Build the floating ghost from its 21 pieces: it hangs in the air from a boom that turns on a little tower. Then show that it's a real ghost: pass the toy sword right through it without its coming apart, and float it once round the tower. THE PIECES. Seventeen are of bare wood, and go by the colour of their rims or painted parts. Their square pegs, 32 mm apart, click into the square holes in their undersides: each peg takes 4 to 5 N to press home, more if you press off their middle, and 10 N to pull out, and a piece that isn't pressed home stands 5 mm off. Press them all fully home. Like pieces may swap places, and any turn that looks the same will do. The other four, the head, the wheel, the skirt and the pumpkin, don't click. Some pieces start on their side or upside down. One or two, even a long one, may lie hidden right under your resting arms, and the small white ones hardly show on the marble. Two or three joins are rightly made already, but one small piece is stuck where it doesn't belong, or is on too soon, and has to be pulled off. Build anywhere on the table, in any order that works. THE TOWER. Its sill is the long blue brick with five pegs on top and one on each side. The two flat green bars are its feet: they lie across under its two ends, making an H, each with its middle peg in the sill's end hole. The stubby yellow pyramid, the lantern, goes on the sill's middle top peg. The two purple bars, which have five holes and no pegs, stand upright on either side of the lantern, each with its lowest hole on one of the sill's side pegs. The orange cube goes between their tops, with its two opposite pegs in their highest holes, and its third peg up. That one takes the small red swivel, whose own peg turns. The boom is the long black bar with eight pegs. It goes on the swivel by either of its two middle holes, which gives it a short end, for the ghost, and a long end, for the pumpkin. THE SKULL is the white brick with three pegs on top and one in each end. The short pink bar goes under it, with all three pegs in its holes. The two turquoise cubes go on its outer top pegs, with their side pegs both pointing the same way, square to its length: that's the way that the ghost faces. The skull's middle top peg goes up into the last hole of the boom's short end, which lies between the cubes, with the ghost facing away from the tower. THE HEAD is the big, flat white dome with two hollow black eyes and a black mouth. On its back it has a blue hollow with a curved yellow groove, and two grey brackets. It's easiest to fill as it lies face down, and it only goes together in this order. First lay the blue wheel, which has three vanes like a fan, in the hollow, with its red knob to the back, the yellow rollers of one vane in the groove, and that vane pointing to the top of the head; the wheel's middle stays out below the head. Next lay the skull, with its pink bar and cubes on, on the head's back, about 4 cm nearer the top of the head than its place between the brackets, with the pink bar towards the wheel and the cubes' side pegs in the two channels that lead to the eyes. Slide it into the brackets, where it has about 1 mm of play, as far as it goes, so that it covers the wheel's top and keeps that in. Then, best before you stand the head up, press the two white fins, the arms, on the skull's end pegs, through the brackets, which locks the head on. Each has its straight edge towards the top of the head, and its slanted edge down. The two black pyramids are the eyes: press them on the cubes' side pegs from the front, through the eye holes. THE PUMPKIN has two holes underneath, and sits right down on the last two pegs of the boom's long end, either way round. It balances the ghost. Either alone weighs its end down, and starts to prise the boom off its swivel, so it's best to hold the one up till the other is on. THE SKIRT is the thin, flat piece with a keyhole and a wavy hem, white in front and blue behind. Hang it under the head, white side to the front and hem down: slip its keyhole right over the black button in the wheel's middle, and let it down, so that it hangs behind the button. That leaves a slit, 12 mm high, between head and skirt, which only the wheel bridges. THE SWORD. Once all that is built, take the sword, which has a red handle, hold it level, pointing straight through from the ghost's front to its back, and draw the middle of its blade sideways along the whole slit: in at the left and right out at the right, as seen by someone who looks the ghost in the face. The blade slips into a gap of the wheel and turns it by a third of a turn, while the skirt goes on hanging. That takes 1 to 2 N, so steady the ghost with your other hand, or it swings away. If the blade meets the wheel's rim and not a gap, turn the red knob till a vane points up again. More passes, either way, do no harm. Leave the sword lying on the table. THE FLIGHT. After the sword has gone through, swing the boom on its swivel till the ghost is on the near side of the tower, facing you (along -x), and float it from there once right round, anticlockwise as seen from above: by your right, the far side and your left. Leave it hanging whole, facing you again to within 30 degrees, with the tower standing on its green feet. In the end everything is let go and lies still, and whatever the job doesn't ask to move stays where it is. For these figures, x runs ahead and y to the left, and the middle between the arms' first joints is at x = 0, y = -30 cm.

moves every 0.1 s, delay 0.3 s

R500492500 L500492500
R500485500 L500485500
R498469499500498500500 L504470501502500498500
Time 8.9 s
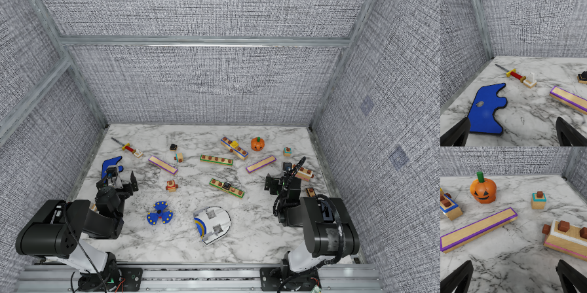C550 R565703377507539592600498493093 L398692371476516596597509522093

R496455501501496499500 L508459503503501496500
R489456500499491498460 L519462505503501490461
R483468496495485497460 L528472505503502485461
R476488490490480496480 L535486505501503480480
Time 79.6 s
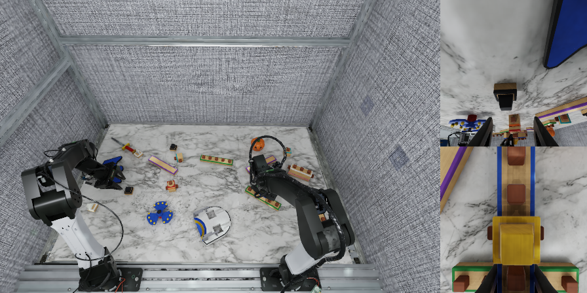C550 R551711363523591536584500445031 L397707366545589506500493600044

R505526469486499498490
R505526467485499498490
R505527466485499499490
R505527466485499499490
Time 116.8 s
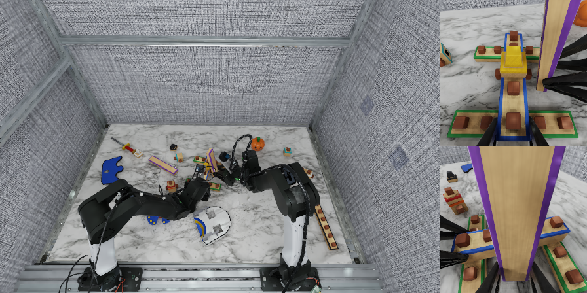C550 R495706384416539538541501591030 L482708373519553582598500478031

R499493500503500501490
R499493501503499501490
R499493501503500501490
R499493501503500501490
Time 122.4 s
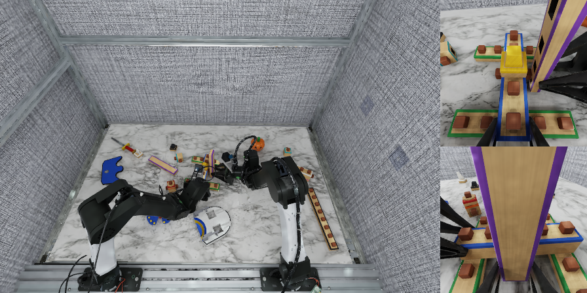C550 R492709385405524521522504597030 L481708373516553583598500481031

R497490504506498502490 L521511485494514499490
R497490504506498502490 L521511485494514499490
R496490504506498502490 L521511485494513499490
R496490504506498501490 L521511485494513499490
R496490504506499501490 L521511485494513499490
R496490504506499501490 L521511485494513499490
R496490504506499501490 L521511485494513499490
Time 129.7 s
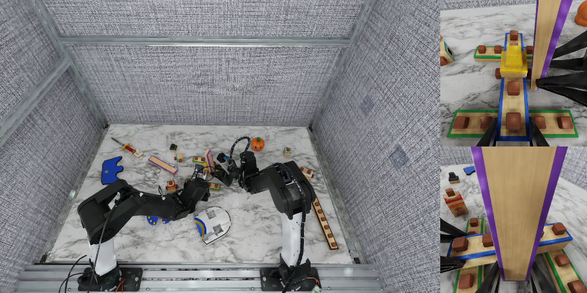C550 R492707385414535538539496592030 L481708373518554583598500479031

R499506511499501500490 L501514493495504503490
R498506511500499501490 L503514493495504503490
R497505510501498502490 L504514492495505503490
R496504509502495504490 L506513492495506502490
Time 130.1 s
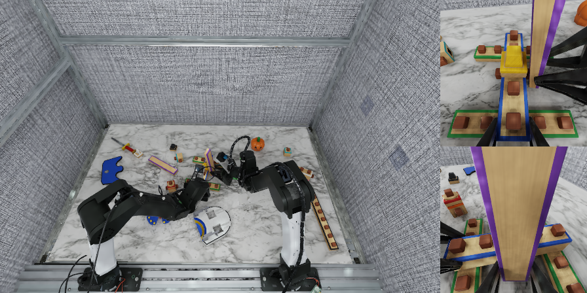C550 R492707386414535537538497592030 L481708373518554583598500479031

R496503508503493505490 L508513491495506502490
R495502506503491506490 L510513490495507502490
R494501505504491506490 L512512489495508501490
R493501504504490507490 L513512489495509501490
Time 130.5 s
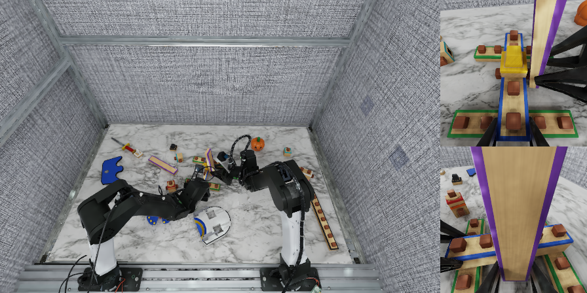C550 R492707386412534534535499594030 L481708373518554583598500479031

R493500503505490507490 L515511488495509500490
R493499502505489508490 L517511488495510500490
R494498501505489508490 L518511487495511500490
R494498501504491506490 L518511487495510500490
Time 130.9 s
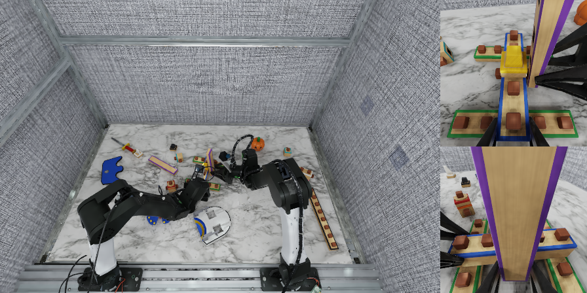C550 R492707386408529527528499596030 L481708373518554582598500479031

R494498502504494505490 L518511487495510500490
R494498502503495504490 L518511487495510500490
R493498502503495504490 L518511487495510500490
R494498502503496503490 L518511487495510500490
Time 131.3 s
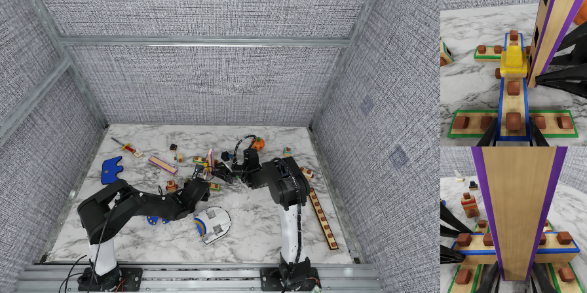C550 R492707386406524522523499597030 L481708373518554582598500478031

R493498502503496503490 L518511487495510500490
R493498502503496503490 L518511487495510500490
R494498502503496503490 L518511487495510500490
R494498502503496503490 L518511487495510500490
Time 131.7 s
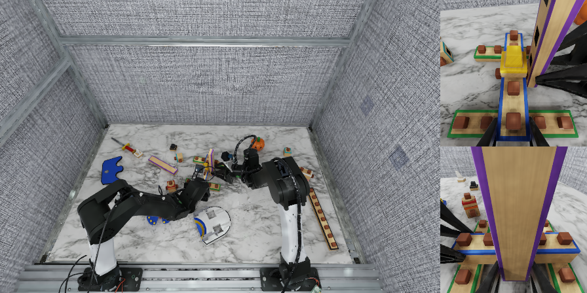C550 R492707386405524522522499597030 L481708373518554582598500478031

R494498502503496503490 L518511487495510500490
R494498502503496503490 L518511487495510500490
R493498502503496503490 L518511487495510500490
R494498502503496503490 L518511487495510500490
R495498501502498502490 L518510487495510500490
R496498501 L518511487495510500490
R496498501 L518511487495510500490
R496498501 L518511487495510500490
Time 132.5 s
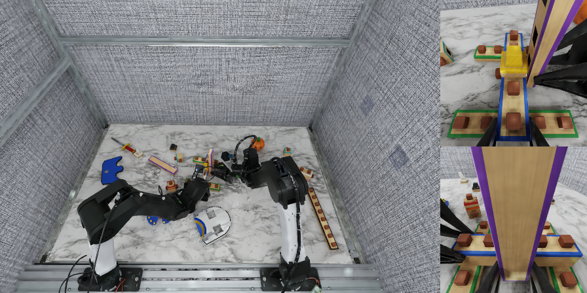C550 R491707386404522520520498598030 L481708373518554582598500478031

R496499500501500500490 L511506492497506500490
R496500499499501500490 L503502498499502500490
R494499498 L508502495499504499490
R492497497501500500490 L512502492498506499490
R490495496502499500490 L518503488497509498490
R488494495503498501490 L525505484496512497490
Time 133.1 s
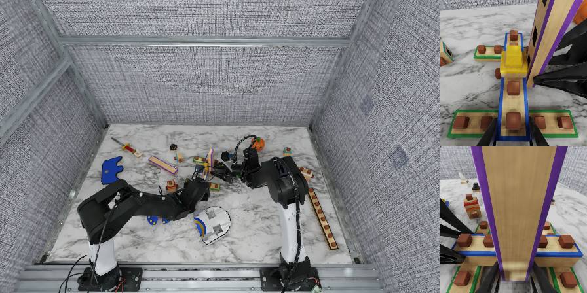C550 R491707386404522520520499598030 L481708373518554582598500478031

R489494495503498501490 L524505484496512497490
R488493495504498501490 L529505481495515496490
R486492494504497501490 L533506479494517496490
R485491494505497501490 L536506477494518495490
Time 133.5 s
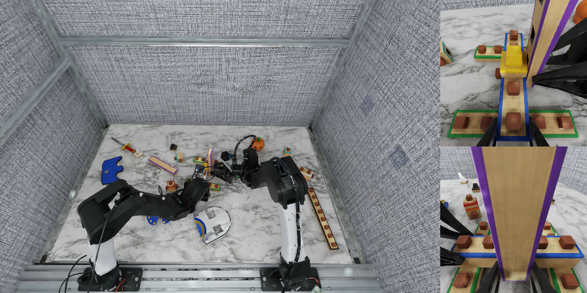C550 R491707386404522520520500598031 L481708373519554582598500478031

R485491494505497501490 L537506476493519495490
R485490493505497502490 L539507475493520495490
R484490493505496502490 L542507473493521494490
R483489493505496502490 L544508471492522494490
R483489492506496502490 L547508470492524494490
R482488492506496502490 L549508469491525493490
R482488492506496502490 L548508469491525493490
R482488492506496502490 L548508469491525493490
R482488492506496502490 L548508469491524493490
R482488492506496502490 L548508469491524493490
R482488492506496502490 L548508469491525493490
R482488492506496502490 L548508469491524493490
R482488492506496502490 L548508469491524493490
R482488492506496502490 L548508469491525493490
R485490493505496502490 L542507472492522494490
R487491494504497501490 L536506476494518495490
R492494496503498501490 L524504484496512497490
R497498498501499500490 L512502492498506498490
R498499499501500500515 L507501495499504499490
R499500499500500500515 L502500498500501500490
R499500499500500500514 L502500498500501500515
R502503499 L502500499500501500515
R504504499497501499500 L502500498500500500513
R505505498496501499500 L498492505503496498500
R513501497496501499500 L495482502505494496500
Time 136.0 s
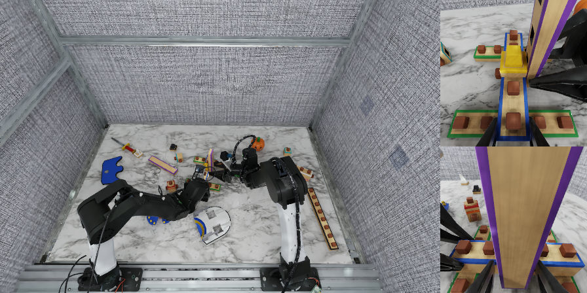C550 R490705386404520520519497598044 L482710372521555581597500475038

R521496495496501499500 L494476496506493496500
R526480492496502499509 L489463490505495497500
R531465489496503498509 L486449490505495498500
R529458486495503498500 L480437500503498501509
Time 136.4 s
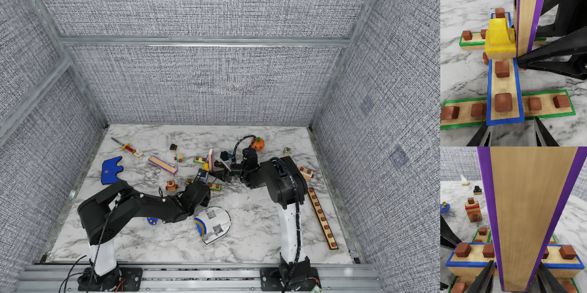C550 R490705386404520519519496598044 L483713367523560576595502469045

R526460484494503498500 L477435508501501505509
R523479483491503498500 L474443512497506510505
R522496483488503498500 L473447517495508512500
R517511486487503497500 L473454515494511512500
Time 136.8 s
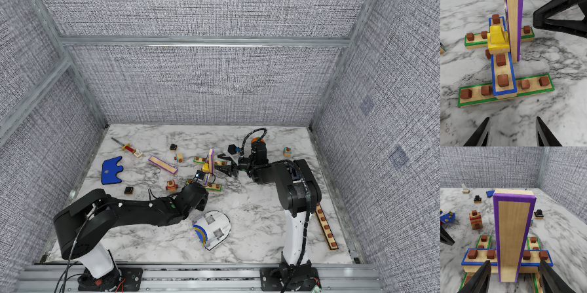C550 R498690386404517522521491597053 L481703360527564572593503463051

R512516488488502497500 L473459511493514511500
R508515490490502498500 L472464509493516509500
R507513490491502498500 L472464510494518507500
R507512491492502498500 L473466511495519504500
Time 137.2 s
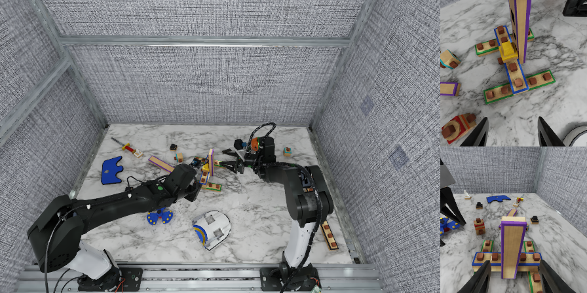C550 R502682384404517524523492597053 L475692361528574561586509450053

R507510492493502498500 L474468511496520502500
R507510492493502498500 L475473510497521498500
R507510492493502498500 L475479510498522496500
R507510492493502498500 L475487511500522492500
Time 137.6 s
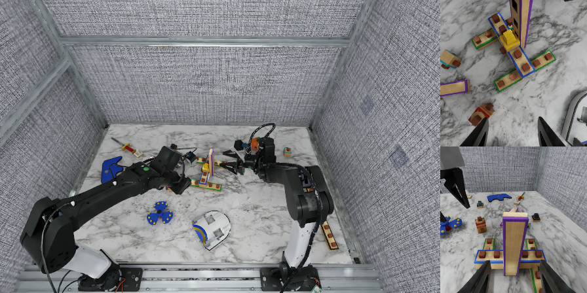C550 R502683384405518524523494597053 L466686361534584543573506432053

R507510492493502498500 L476494513501523490500
R506509494494501498500 L477502514503522487500
R504507497495501499500 L478506514506521484500
R502505499497501499500 L478511514510519481500
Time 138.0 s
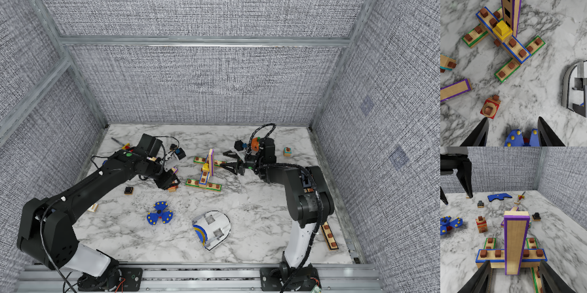C550 R503684383405519524523495597053 L457684361547585526556495417053

R501504499 L478519512512517480500
R500503499 L479527513514514479500
R500503499 L480528516517511479500
R500503499 L486517517517507485500
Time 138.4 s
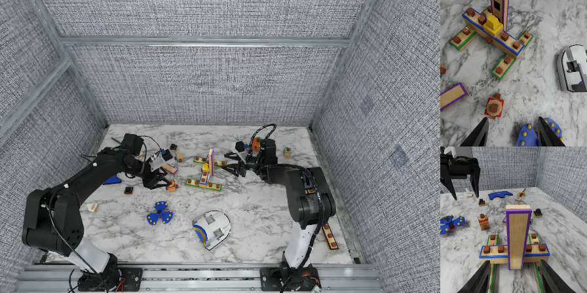C550 R504685382405520524524498597053 L449689361565575514537485408053

R500503499 L488514518518505487500
R500503500 L489512518517503489500
R500503500 L486516516514501491500
R500502500 L487513515510499494500
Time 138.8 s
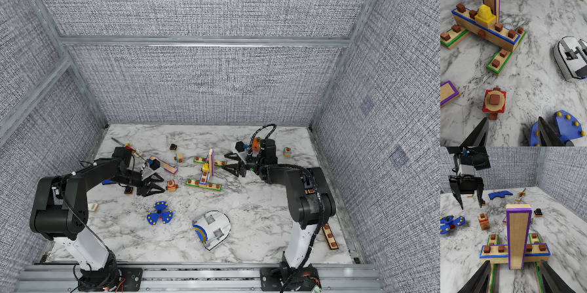C550 R504685382405520524524498597053 L444699361580560510524485404053

R500502500 L489510514510499496500
R500502500 L491508514509499497500
R500502500 L489511512507498498500
R500502500 L489512512505497498500
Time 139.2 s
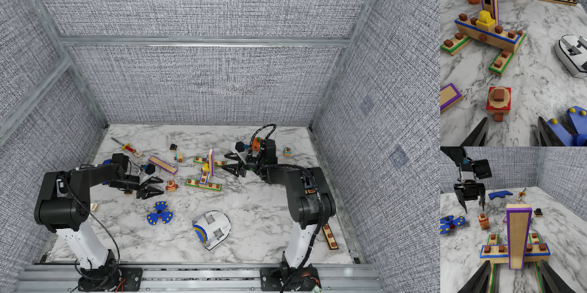C550 R504685382405520524524498597053 L442704362586550513519492402053

R500502500 L489511511505497498500
L490509511504497499500
L490509511504497499500
L490509511503497499500
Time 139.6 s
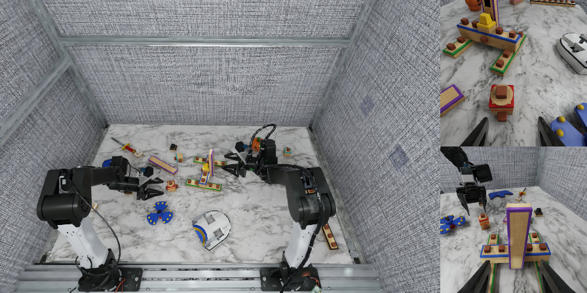C550 R504685382405521524524499597053 L441706363588545514518496402053

L490509510503497500500
L490507509502497501500
L491505509501497501500
L491504509501496501500
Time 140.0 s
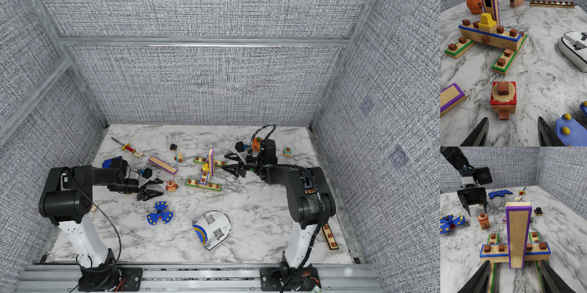C550 R504686382405521524524499597053 L441708363589542515518499402053

L491504509500496502500
L491504509500496502500
L491503509500496502500
L491503509500496502500
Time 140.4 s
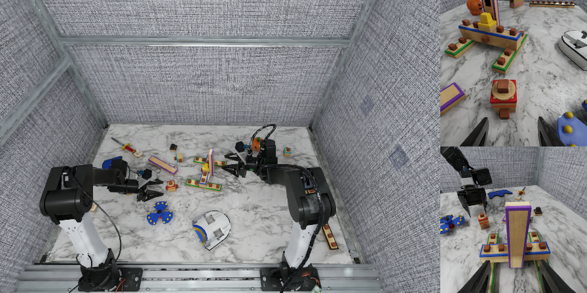C550 R504686382405521524525499597053 L440709363590541516517500402053

L491504509500496502500
L492504509500496502500
L492503508499496502500
L491503508499496502500
L491503508499496502500
L492503508499496502500
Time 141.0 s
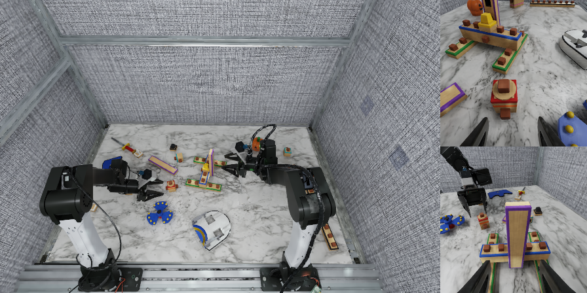C550 R504686382405521524525499597053 L440709364590541516517501402053

L492503509500496502500
L491503509500496502500
L491503508499496502500
L492503508499496502500
L491503509499496502500
L491503509499496502500
L491503509499496502500
L491503509500496502500
L491503509500496502500
L491503509500496502500
L491503509499496502500
L491503509499496502500
L493503508499497502500
L494503507499497502500
L494503507499497502500
R498500501500498500500 L496503508499497502500
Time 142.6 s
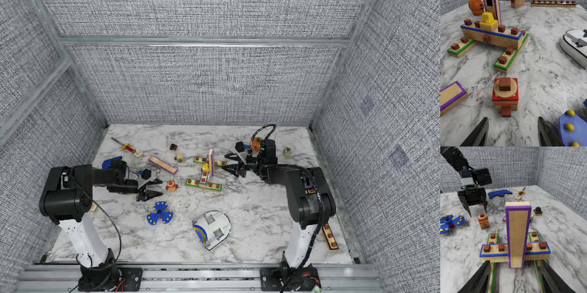C550 R504686382405521524525499597053 L440709364590541517518501402053

R495501503499497500500 L498504508499497502500
R495501503499496500500 L498504508499497502500
R494499506500495501500 L499504507
R492501506500494501500 L500505506499498502500
R492504504499494501500 L500505505
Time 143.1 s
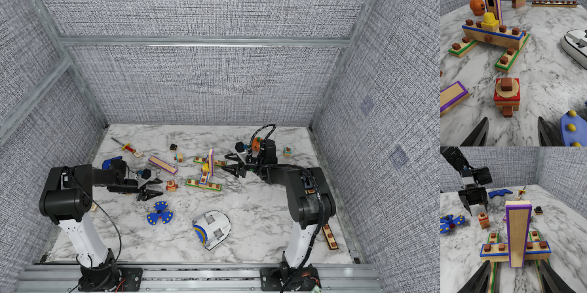C550 R504686382405522524524500597053 L440709364589541518519501402053

R493507502498495500500 L499505505
R494507500497496500500 L498505505499498502500
R495506501498497501500 L497505505498498502500
R496506502498497501500 L497505505498498502500
